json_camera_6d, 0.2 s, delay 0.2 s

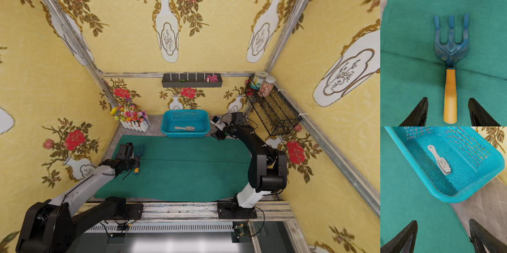R 164 31 802, -58 5 82, 57 -69 44, 67. L -362 225 764, -17 19 97, 98 -8 18, 57. Camera 805, -1 -64 -77
{"right": {"position": [0.164, 0.031, 0.802], "rotation": [-0.587, -0.721, -0.369, 0.570, -0.691, 0.445], "gripper": 0.067}, "left": {"position": [-0.362, 0.225, 0.764], "rotation": [-0.111, -0.979, 0.174, 0.980, -0.078, 0.185], "gripper": 0.057}}

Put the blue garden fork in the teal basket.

{"right": {"position": [0.184, 0.033, 0.789], "rotation": [-0.578, -0.726, -0.373, 0.607, -0.688, 0.398], "gripper": 0.068}, "left": {"position": [-0.360, 0.230, 0.761], "rotation": [-0.106, -0.966, 0.235, 0.980, -0.061, 0.191], "gripper": 0.055}}
